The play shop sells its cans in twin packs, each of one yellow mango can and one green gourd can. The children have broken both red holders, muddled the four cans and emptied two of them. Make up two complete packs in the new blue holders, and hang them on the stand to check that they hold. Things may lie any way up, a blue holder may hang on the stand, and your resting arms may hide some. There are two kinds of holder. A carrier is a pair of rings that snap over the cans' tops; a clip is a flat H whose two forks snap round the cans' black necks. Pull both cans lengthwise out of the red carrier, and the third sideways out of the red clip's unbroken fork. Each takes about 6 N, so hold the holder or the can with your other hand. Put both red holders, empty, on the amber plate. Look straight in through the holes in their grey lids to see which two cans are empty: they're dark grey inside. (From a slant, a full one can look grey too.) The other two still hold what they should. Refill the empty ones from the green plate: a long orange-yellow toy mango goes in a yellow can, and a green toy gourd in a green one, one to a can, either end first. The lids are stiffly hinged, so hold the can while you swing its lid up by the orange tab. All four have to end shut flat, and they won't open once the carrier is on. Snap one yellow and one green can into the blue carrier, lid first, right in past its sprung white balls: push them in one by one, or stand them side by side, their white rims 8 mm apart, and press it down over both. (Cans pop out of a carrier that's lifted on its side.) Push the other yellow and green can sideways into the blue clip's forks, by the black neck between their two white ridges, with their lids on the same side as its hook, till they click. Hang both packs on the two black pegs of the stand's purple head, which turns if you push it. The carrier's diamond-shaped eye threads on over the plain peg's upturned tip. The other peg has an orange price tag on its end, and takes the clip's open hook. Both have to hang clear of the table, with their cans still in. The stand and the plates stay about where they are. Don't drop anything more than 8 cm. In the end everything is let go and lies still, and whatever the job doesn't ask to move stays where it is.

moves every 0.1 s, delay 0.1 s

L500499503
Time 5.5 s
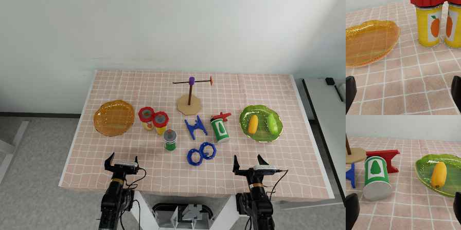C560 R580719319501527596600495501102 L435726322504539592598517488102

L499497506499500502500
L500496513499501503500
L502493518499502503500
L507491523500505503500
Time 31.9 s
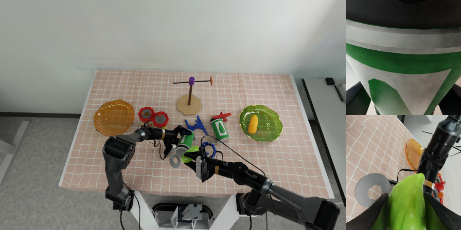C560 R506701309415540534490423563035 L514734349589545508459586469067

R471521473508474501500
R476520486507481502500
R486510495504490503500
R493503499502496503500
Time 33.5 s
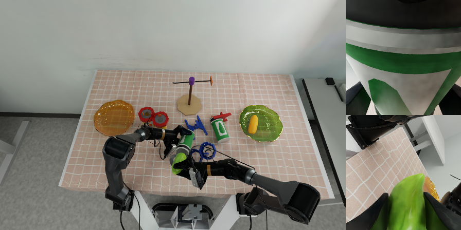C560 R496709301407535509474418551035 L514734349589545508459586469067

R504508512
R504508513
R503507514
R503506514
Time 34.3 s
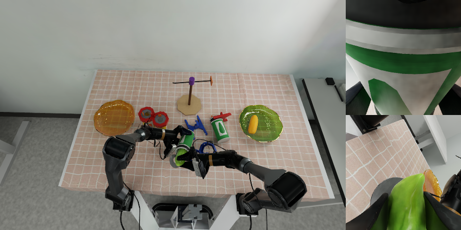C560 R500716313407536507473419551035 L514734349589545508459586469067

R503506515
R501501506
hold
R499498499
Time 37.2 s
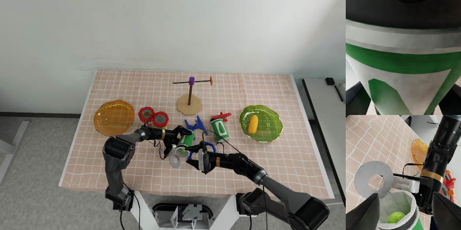C560 R509707317414541530490429570056 L514734349589545508459586469067

R514479511478532511500
R515480512478532512500
R516484513479532511500 L506496502497495497490
R517486514480532510500 L511491504494489494490
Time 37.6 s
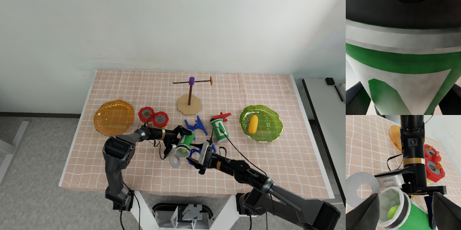C560 R512699320424541550529451583056 L514734349589545508459586469067

R520488513480532510500 L515488508489481490490
R522490511480532510500 L518486510486475488490
R524489510482532512500 L513488511484471488490
R525489510483531513500 L508491512483470488490
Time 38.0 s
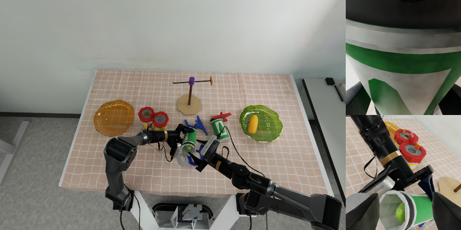C560 R516696323437545564557471577056 L518732351590539518472585455067

R523490508487526512500 L501498510481470489490
R521492506490521510500 L498502508480470489490
R514495503494513506500 L495504505480471488490
R509497502497507503500 L494504503480472487490
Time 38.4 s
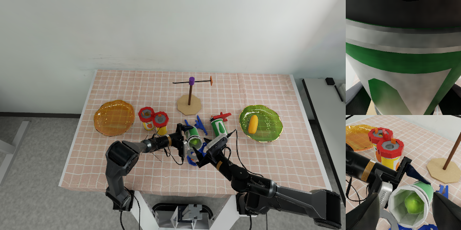C560 R522693325451548573580491560056 L519731354584536541500574433067

R506498501499503501500 L491503503482472485490
R505498500 L489502503483472483490
R504497500 L487501503484471482490
R504497500 L486499503485471481490
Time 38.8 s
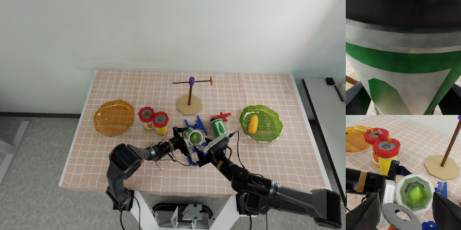C560 R523693325453548574582494556056 L517735355572537558533556424067

R503498500 L485499502486473481490
R502499500 L484500500487474481490
L486500499490479484490
L488500498493483487490
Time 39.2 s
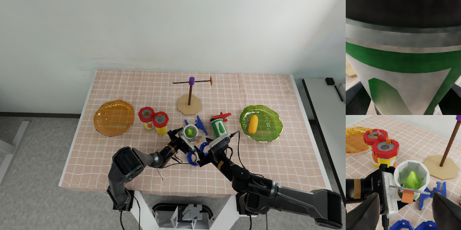C560 R524692325453548574583495556056 L511736356555537575569531434067

L493499499496490492490
L498499498499496496490
L501499498
L503498497
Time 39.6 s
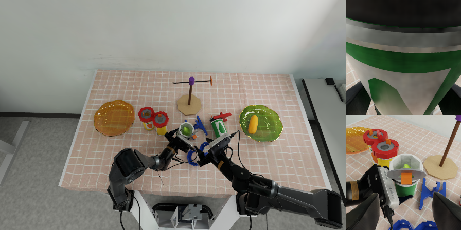C560 R524692325453548574583495556056 L508736356548537579579521442067

L503499497
L503499497
L502499498
hold
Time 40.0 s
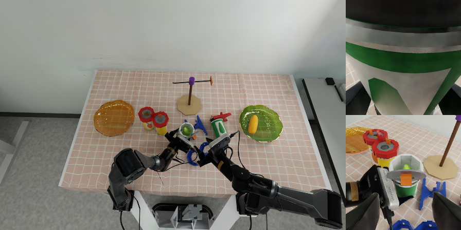C560 R524692325453548574583495556056 L508735356549536579579521442067

hold
hold
hold
R495504507500501501480
R489508515499502501480
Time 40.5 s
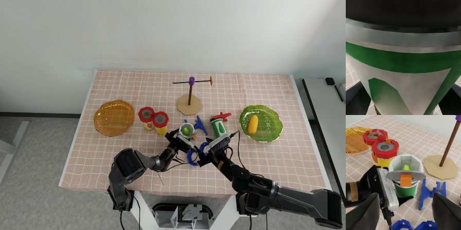C560 R524692325453548574583494556051 L509735355549536579578521442067

R486511519499502501490
R483513520
R483513519
R484511518
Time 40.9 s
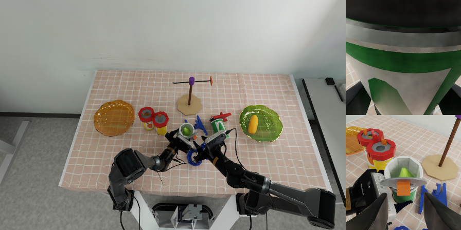C560 R521695330456549575585495553037 L509735355549536579578521442067

R489508512
R493505506
R496503503
R497503502
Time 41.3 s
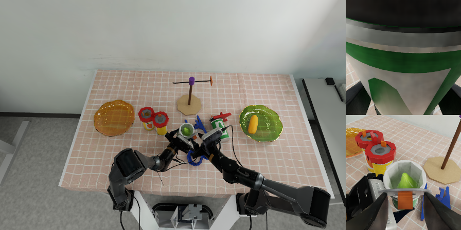C560 R518697334455548575584495553037 L509735355549536579578521442067

R497503501
R497503501
R498502501
hold
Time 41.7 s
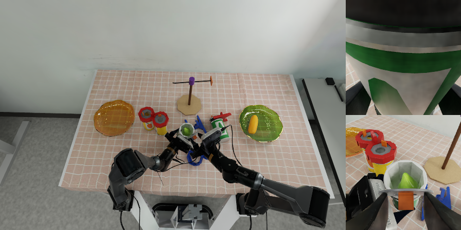C560 R518698335455548575584495554037 L509735355549536579578521442067

hold
hold
hold
R500500500500500500495
R500500500500500501495
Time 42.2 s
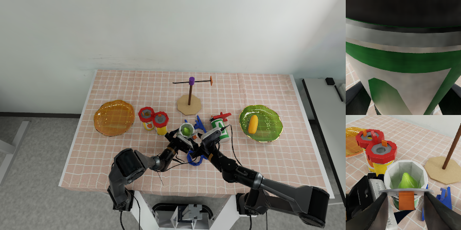C560 R518698335455548575584496554036 L509735355549536579579521442067

R500500500500500501492
R500500500500500500492
R501500500500501500492
R501501500500501500492
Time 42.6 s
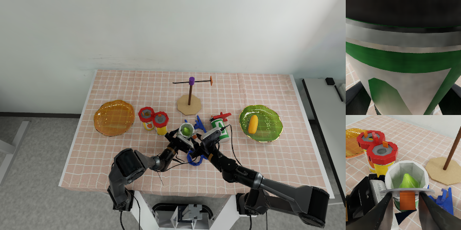C560 R517698335454548575584496554027 L509735356549536579579521442067

R501501500500501500492
R501501500500500499492
R501501499500500499492
R500501499500500500493
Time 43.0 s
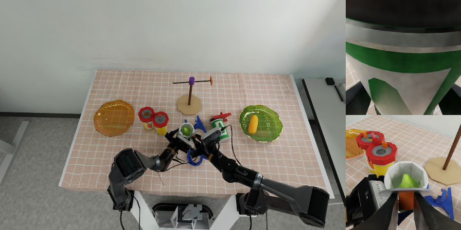C560 R517698335454548575584497554016 L508735356549536579579521442067

R500501499500500500495
R500501500500500500495
R500501500500500499506
hold
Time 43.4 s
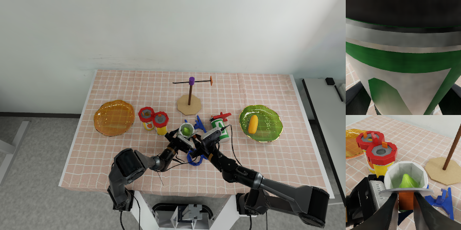C560 R517698335454548575584497554016 L508735356549536579579521442067

hold
hold
R499499501499500499509
R498497503498500498500
R496495506495500497500
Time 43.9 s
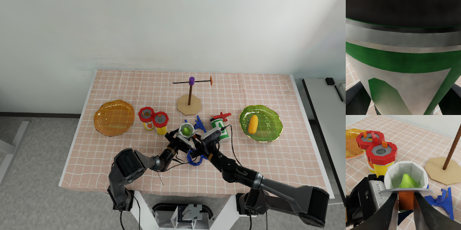C560 R517698335454548575584496554016 L508735355549536579579521442067

R493493509493500496500
R490492514491500494500
R488491517490501494500
R486494520488501494500 L503500498
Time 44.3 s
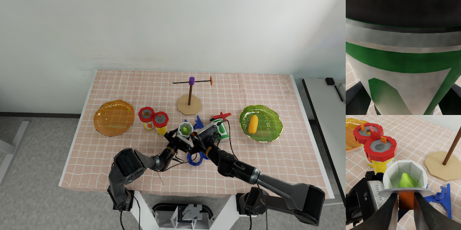C560 R515697338458557570584494554016 L507736356548536580580520443067

R485496523487502494500 L505499497
R485502523487501494500 L505498497
R486506522486501493500 L504498498
R488511520486501493500 L502499500
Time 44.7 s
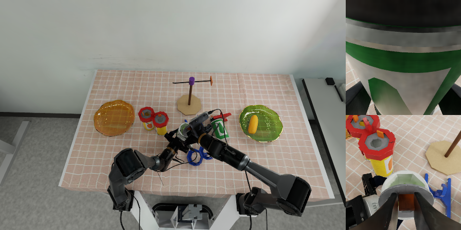C560 R511697345466571561584494554016 L508736355549537579579521442067

R488515518487501493500 L500498501
R490517514488500493500 L500498501
R492518512489500494500 L499498502
R495512508492500497500 L499498502
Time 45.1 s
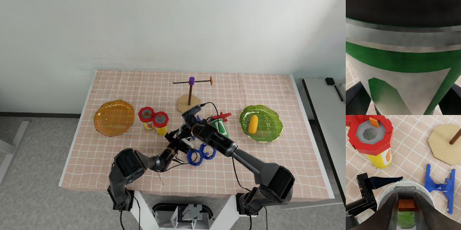C560 R509702350473582551584494554016 L508736355549537579578521441067

R496507506496500499500 L500496502
R497504505 L500495502
R497502504 L500495502
R497501504 L500496502
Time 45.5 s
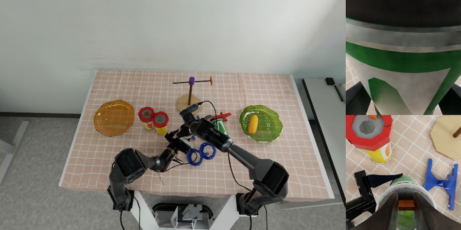C560 R508705351476586545584495554016 L508737355549537579578521441067

R498501503 L500496502
R498500503 L500496501
R498499503 L500497501
R498499502 L500497501
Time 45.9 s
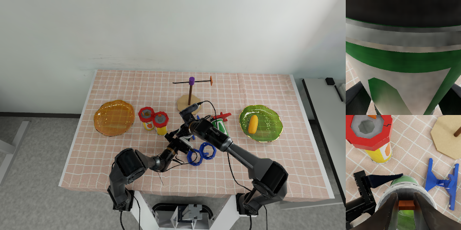C560 R508705351476586545584495554016 L508737355549537579578521441067

R499499502 L500497501
R499499502 L500497501
L501497501
L501498500
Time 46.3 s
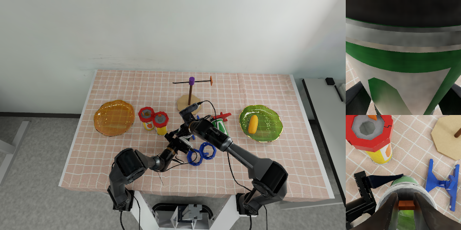C560 R507705351476586545584496554016 L508737355549537579578521442067

L501498500
L501498500
L501498500
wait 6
R501500500500500500540
R500500500500500500540
